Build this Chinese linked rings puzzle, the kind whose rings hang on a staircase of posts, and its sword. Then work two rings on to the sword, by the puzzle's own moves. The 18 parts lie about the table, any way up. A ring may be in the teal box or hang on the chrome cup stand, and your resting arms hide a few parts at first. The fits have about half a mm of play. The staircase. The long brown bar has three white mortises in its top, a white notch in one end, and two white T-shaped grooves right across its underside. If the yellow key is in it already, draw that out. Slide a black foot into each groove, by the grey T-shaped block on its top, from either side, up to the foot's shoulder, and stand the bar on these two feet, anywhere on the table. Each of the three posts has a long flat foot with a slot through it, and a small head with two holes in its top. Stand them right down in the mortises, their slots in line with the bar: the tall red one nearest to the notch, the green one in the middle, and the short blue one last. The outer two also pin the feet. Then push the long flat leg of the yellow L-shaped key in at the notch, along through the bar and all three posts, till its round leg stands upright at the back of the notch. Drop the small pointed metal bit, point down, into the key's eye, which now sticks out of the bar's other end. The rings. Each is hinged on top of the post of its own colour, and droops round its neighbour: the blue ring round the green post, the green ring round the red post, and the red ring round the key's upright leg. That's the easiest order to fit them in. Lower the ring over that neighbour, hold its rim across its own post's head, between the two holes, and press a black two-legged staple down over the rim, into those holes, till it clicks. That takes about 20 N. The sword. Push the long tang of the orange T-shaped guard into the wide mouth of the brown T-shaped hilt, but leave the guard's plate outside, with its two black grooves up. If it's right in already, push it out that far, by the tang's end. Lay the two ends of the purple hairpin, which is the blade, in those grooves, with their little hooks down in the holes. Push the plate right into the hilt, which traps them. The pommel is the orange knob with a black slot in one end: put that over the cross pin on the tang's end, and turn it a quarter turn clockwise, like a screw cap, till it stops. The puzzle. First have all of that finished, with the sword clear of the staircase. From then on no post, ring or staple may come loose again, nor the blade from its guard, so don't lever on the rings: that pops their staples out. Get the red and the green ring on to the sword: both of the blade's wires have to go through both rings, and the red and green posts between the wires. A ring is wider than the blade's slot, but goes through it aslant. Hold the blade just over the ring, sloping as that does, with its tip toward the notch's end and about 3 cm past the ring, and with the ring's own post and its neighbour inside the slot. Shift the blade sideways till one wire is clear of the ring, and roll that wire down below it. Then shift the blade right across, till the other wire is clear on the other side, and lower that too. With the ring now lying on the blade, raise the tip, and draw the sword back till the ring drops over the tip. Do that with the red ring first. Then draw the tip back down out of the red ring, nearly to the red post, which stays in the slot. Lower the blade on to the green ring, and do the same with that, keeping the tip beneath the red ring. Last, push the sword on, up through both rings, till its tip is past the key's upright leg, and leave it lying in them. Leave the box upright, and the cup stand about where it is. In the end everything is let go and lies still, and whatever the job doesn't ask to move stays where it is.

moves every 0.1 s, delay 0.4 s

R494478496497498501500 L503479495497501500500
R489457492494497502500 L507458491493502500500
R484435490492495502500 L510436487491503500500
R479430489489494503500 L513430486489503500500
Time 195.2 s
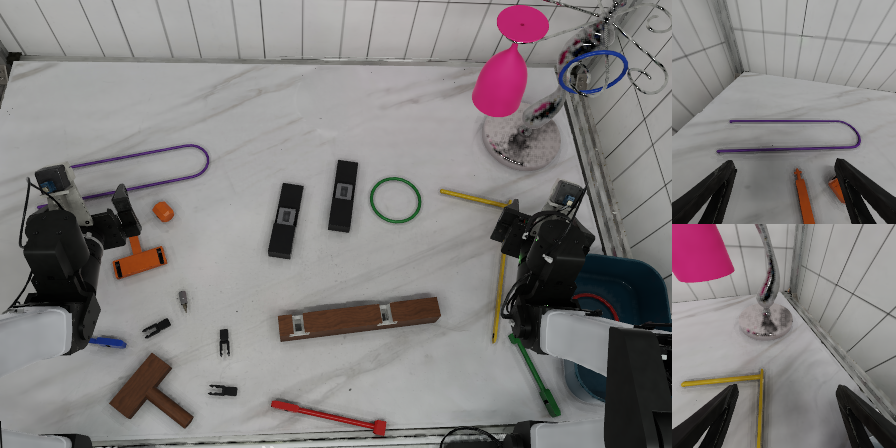C565 R598692344536538585593494463092 L416691346483538591598494521092

R472452479479492505500 L517451474478504500500
R467472470470491506500 L519473465468505500500
R463485463465490507500 L520487457463505500500
R462488460465490507500 L520490452463505500500
R462491457466490507500 L520493449464505501500
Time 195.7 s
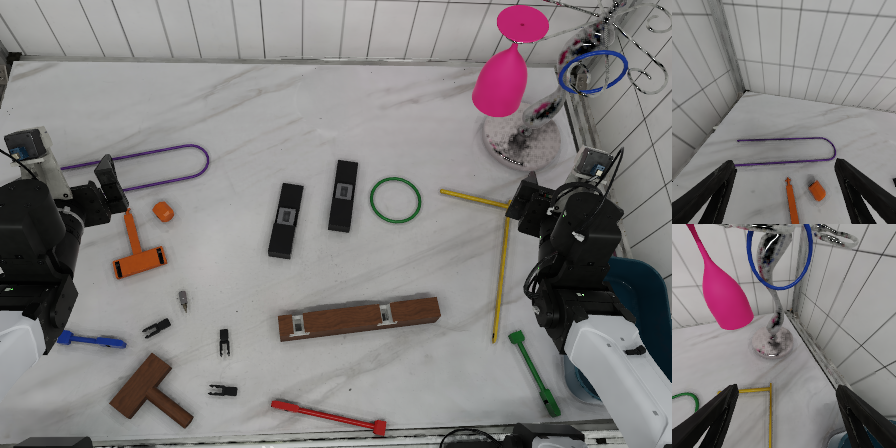C565 R595666344533537587594495467092 L419665345485537592598494519092

R463494456466490506500 L519494448465505501500
R463496456466490506500 L519495450465505501500
R464493456467491506500 L519495450465504501500
R464489455468491506500 L519492449465504501500
R465487455468491505500 L519490448466504501500
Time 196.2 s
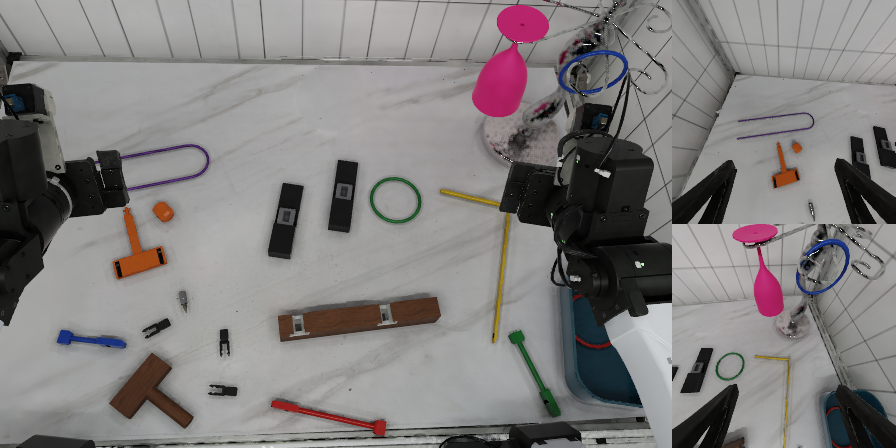C565 R580649335517563576598493483092 L429649335493564577599497511092

R478495462475494504500 L510497457474502501500
R491504470482498502500 L502505466481500501500
R500510476488501500500 L496510475487499501500
R501506485493501500500 L498506484492499500500
R500502491496501500500 L499502491496499500500
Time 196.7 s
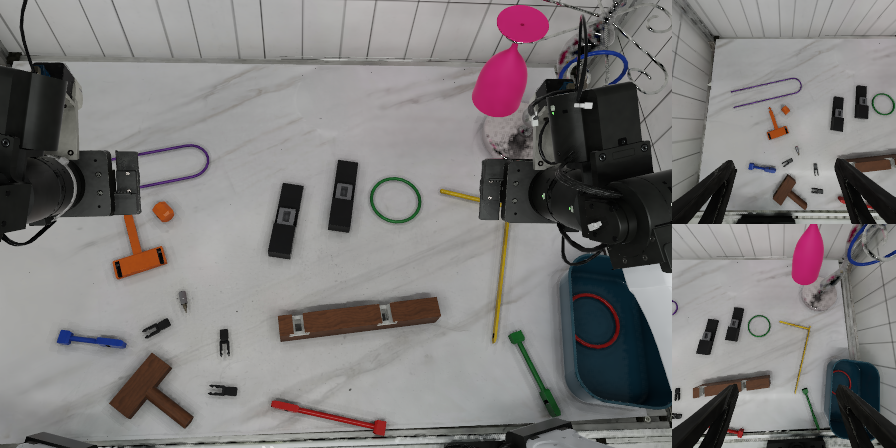C565 R565639326503584554600496500092 L439640324499586552600499503092

R499501494 L499500494
R499500496 L500499496
R499498499 L500498498
R499498500
hold
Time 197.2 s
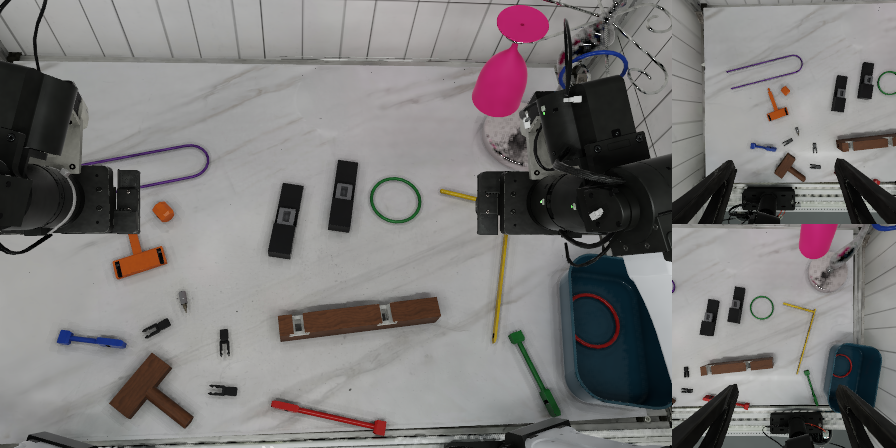C565 R565641320503590543600497501092 L439642317499591540600500502092

hold
hold
hold
L503515500497498499493
L506529499494497499493
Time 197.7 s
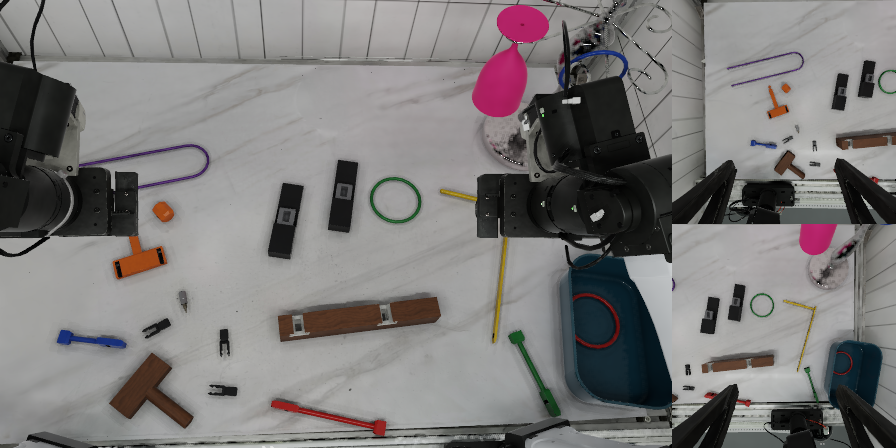C565 R565640319502591542600497501092 L439642316499592539600500503092

L509543498491495499500
L507535499494496499500
L508534501495494498478
L508536503495494497478
L510544501493493497489
L508535501494494498500
L509535502494494498477
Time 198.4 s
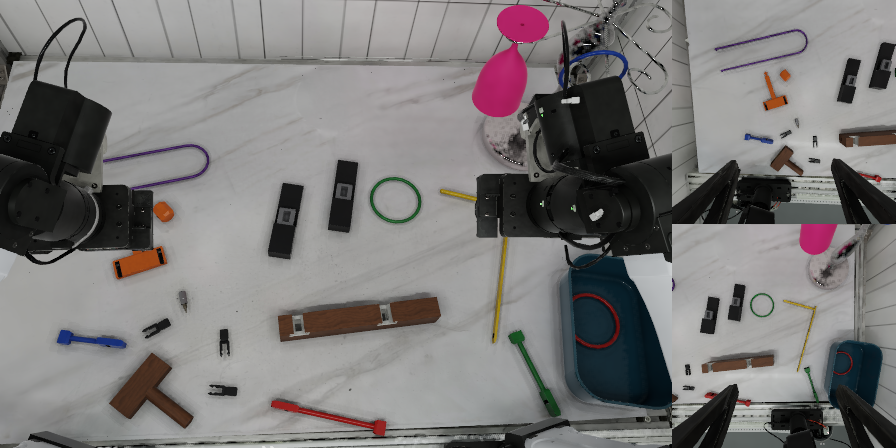C565 R565640319502591542600497501092 L441653314498595530600500506080

L509537501494494498477
L509546499492493498488
L507538498493495498500
L507537499494494498483
L508537499494494498483
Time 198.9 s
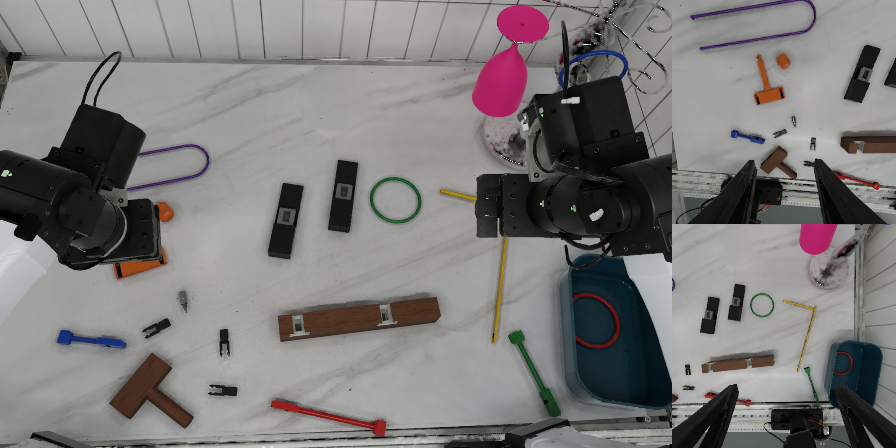C565 R564640319502591542600497501092 L444666314498598522599499513048

L509543498492494498491
L507538497492495498500
L506533497494495498500
L506527497495496498500
L505526496495496499500
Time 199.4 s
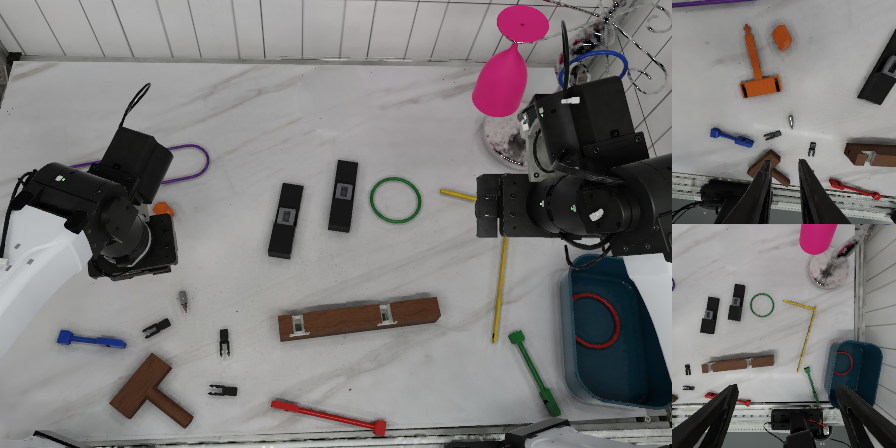C565 R564640319502591542600497501092 L447681313499599512598499520025

L504525496495497499500
L502522495495497500500
L501518494496497500500
L500516494496498500500
L500516493496498500500
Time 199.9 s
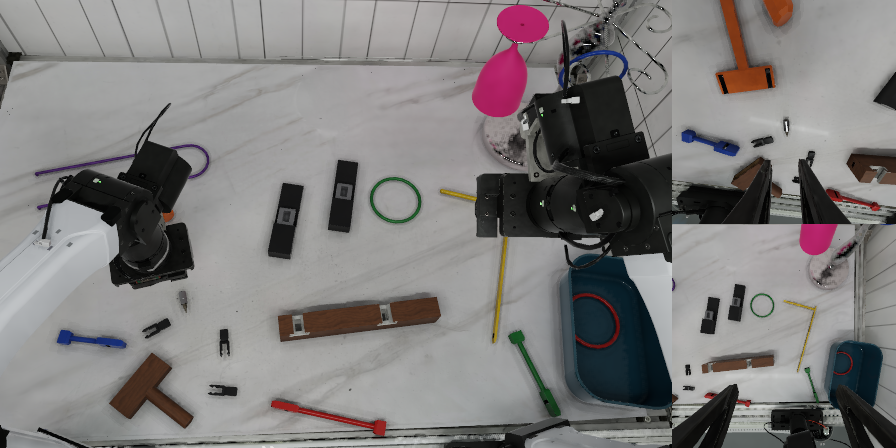C565 R564640319502591542600497501092 L450692313501600504597498525025

L499516493495498500500
L499517492495498501500
L499514492495499501500
L498511492496499501500
L497508492497500501500
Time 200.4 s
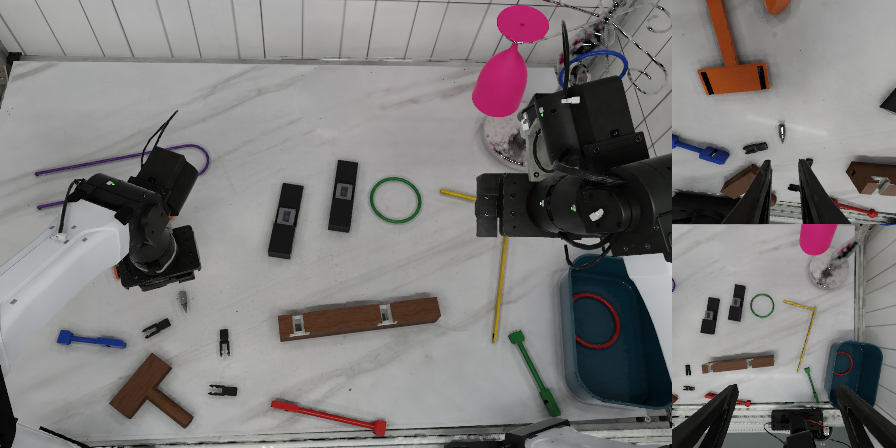C565 R564640319502591542600497501092 L452697313502600503596497528025

L497507492497500501500
L496507491497500501500
L496507491497500501500
L497505493
L498502497
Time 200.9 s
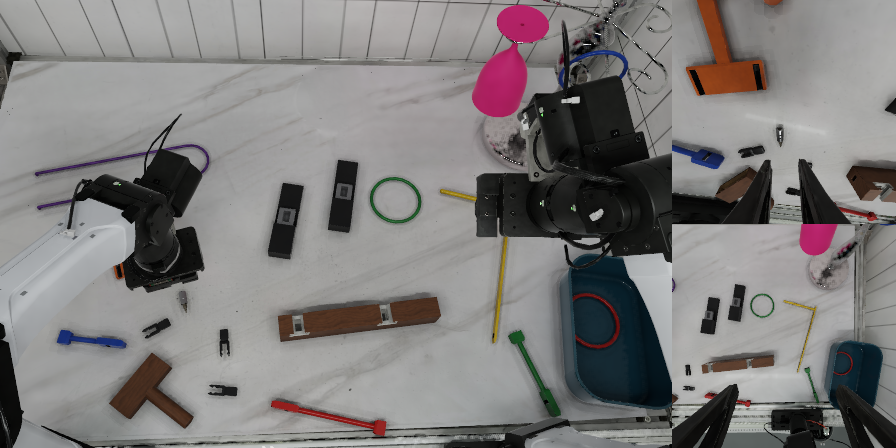C565 R564640319502591542600497501092 L452699314502600502596497529025

hold
hold
L499509499
L499515499
L500519500
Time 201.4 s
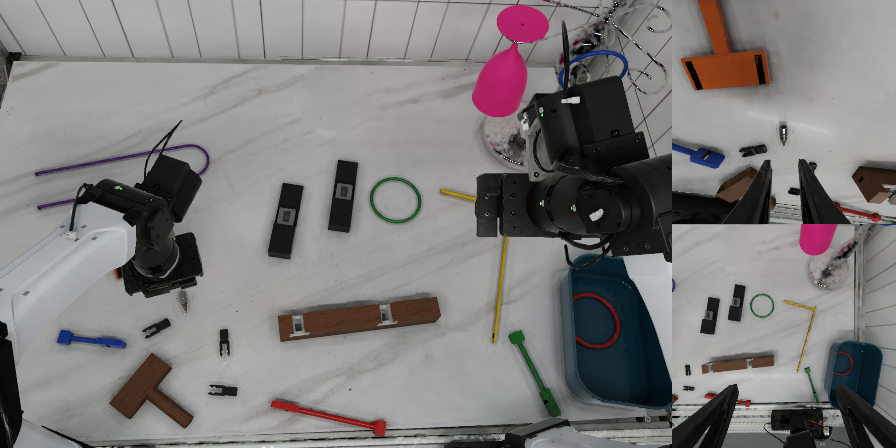C565 R564640319502591542600497501092 L452700312502600499596499529025

L501516502
L502513504
L502511505502500499500
L502511504503500498500
L502511504503500498500
L501510504503500499500
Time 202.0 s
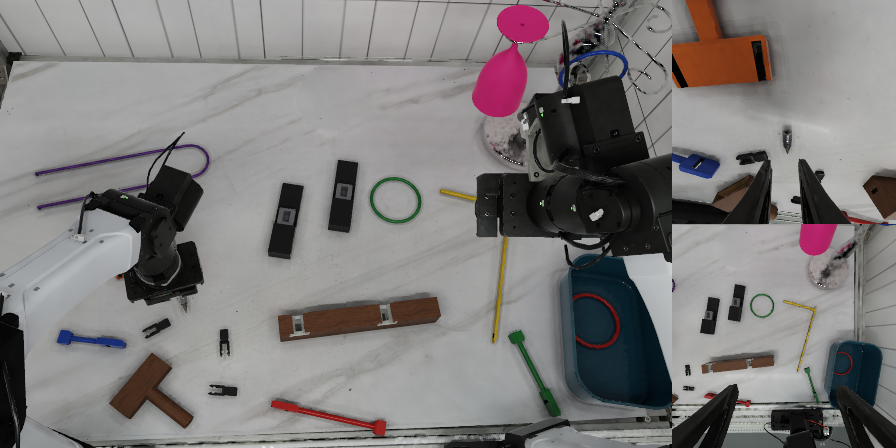C565 R564640319502591542600497501092 L451706310501600498596500529025

L502509505503500499500
L502507505503500499500
L501505504
L501502504
L501501503
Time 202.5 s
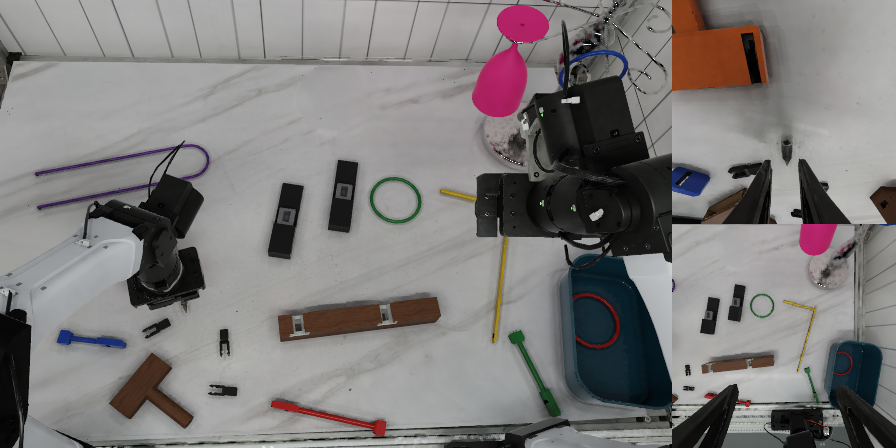C565 R564640319502591542600497501092 L451710310502600500596498529025

L500501502
L500501502
hold
hold
L500503500499500500500
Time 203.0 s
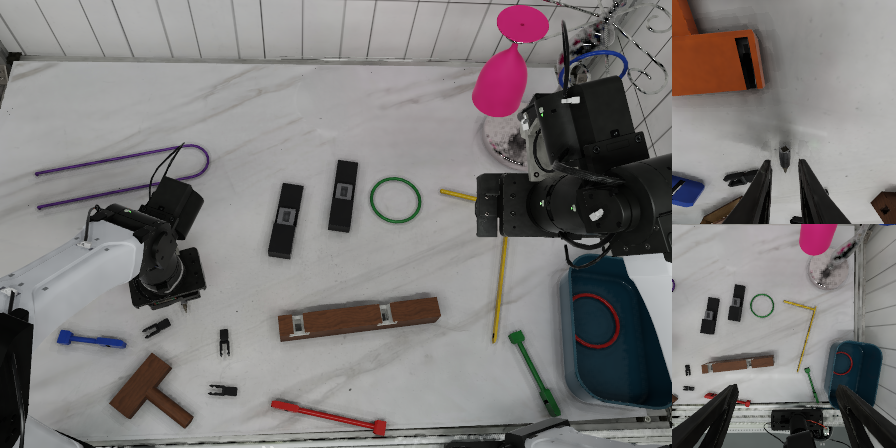C565 R564640319502591542600497501092 L451711311503600501596497529025

L500506500498500501500
L500508500497500501500
L500508501497500501500
L500503503
L501499504
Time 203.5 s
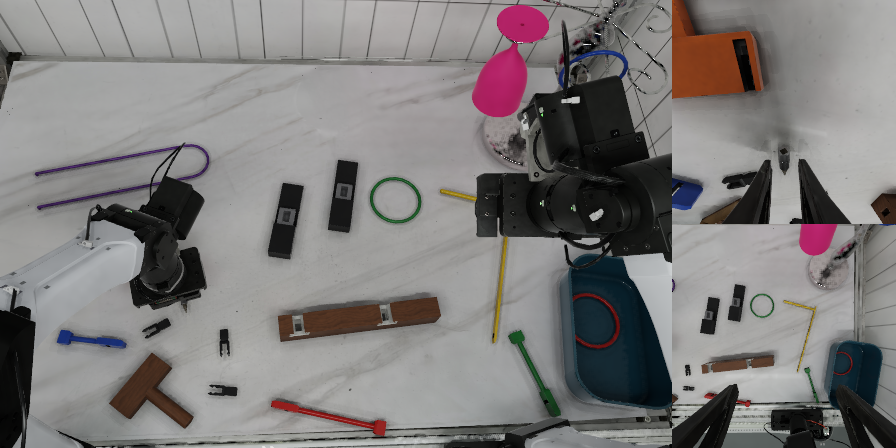C565 R564640319502591542600497501092 L452712311503600501596497529025

L502498504
L502498504
L502498504
L501498504
L502498504
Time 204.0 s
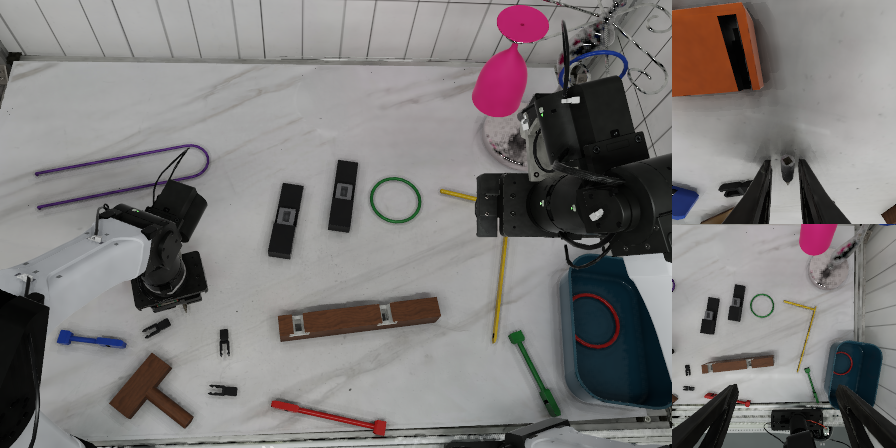C565 R564640319502591542600497501092 L451714310502600497596499529025

L501498503
L501498503
L501499502
hold
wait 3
L500500499500500500475
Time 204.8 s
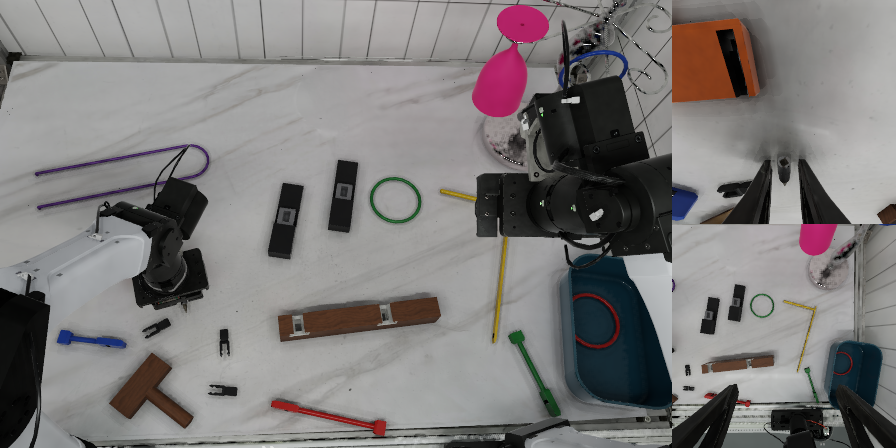C565 R564640319502591542600497501092 L452714311502600498596499529025

L500500499500500500475
L500500499500500500490
L499500500500500500491
L499500500500500500491
hold
hold
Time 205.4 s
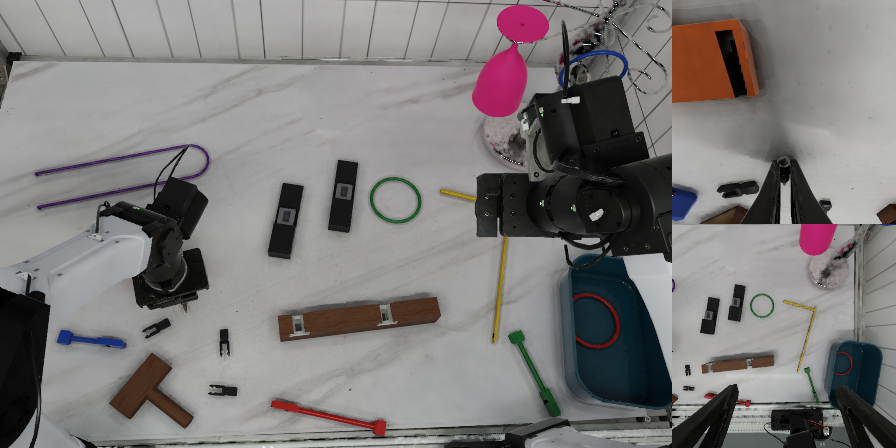C565 R564640319502591542600497501092 L452714311502600498596499529010

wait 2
L500485499
L500469499
L494459502500505500491
L487453503501510500491
L476464502500517501491
L468476500498522502491
L466486500497526502491
L467489502498529502491
L468490506500531501491
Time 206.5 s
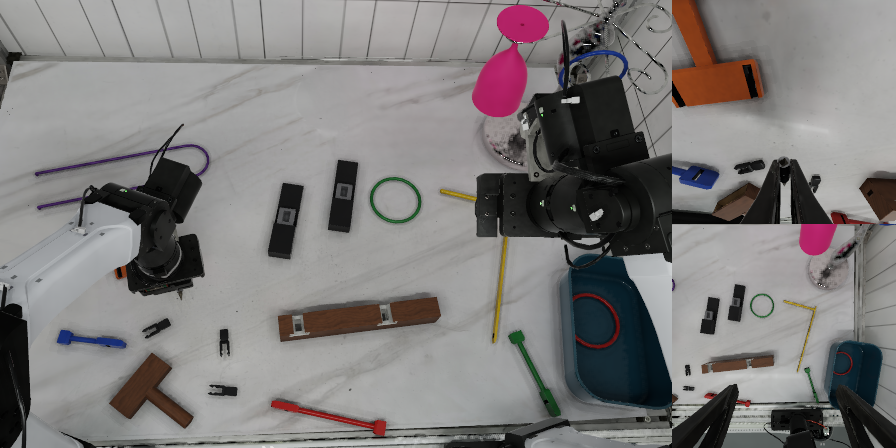C565 R565640319502591542600497501092 L450704314503600500597497523010

L469491507501532501490
L468493508501532501491
L469494509500532501491
L469496509500532501491
L469498509500532501491
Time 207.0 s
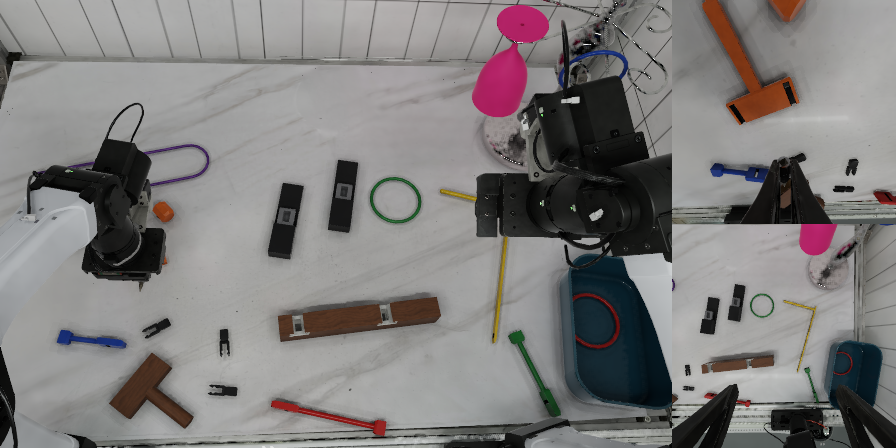C565 R564640319502591542600497501092 L437700316501600497600498495010

L469500508499532501491
L469501508499532501490
L469501509499532501490
L469502509500532501491
L469503509500532501490
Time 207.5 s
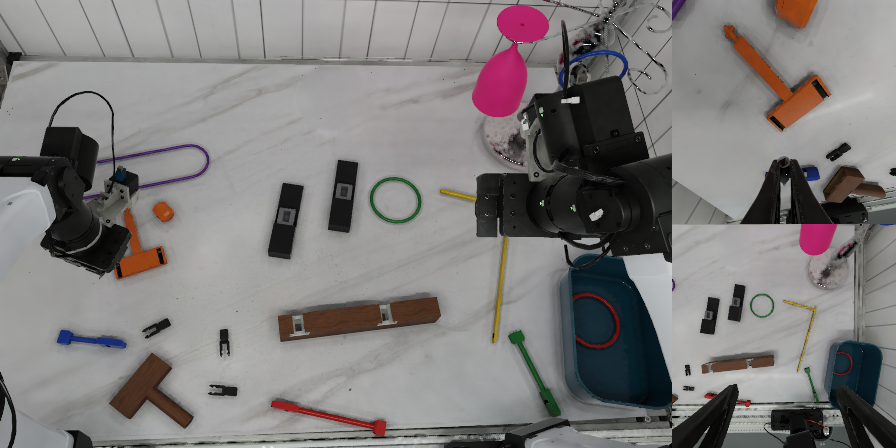C565 R564640319502591542600497501092 L424699321501600499592499461010

L469503509500532501490
L469504510500532501490
L469505511500532501490
L469506511500532501490
L469507511501532501490
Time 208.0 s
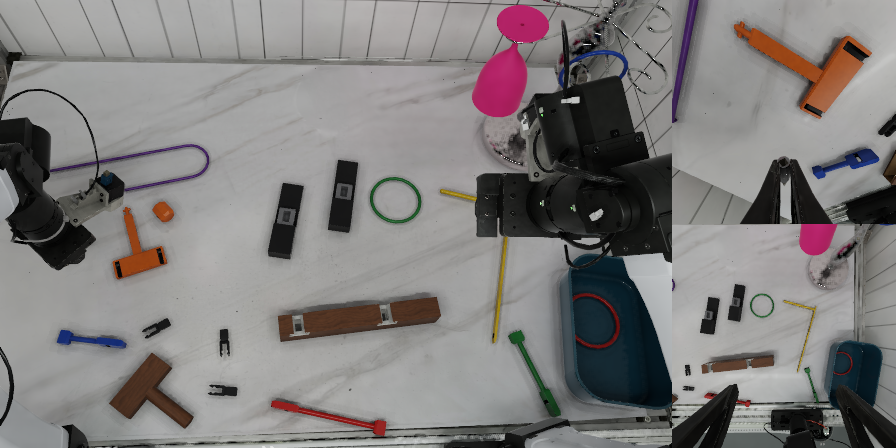C565 R565640319502591542600497501092 L412700324500600498573499432010

L469510511501532501490
L471512511501530500490
L479510509501523500490
L487513506501516500490
L494514504501511500490
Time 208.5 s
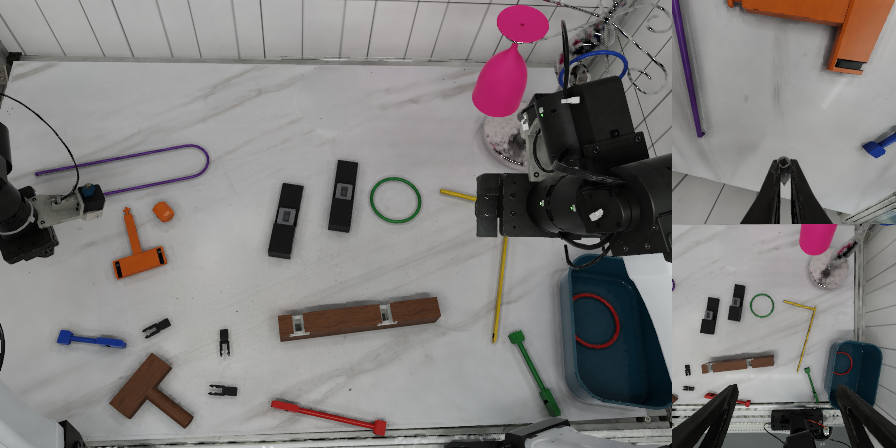C565 R565640319502591542600497501092 L400703328499600498544499410010

L495516503500507500490
L496518500499505500490
L497517498498503499490
L498515496
L498514496
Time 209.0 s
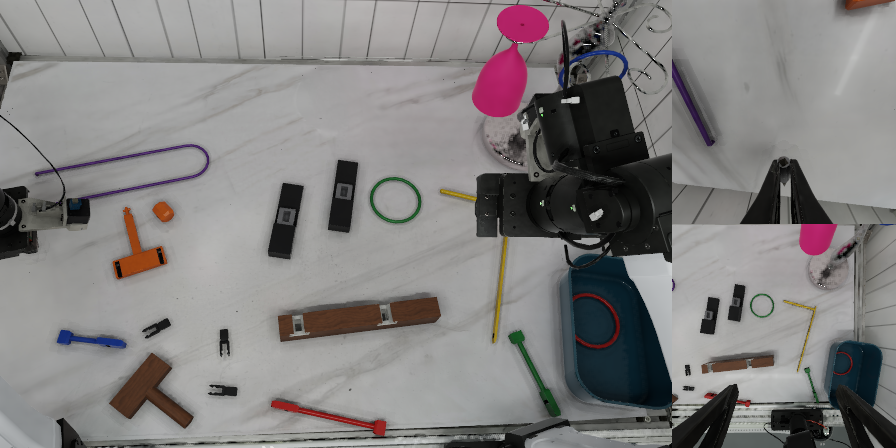C565 R565640319502591542600497501092 L393707332498600500522501402010

L499515495
L500515494
L501513494
L500509495
L500507495
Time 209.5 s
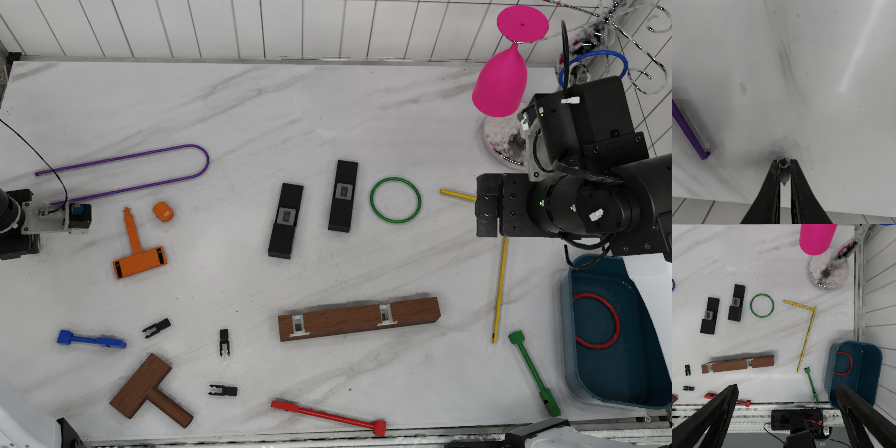C565 R565640319502591542600497501092 L392711333497600501518501402010

L501506494
L501506494
L501506494
L501505494
L501504496
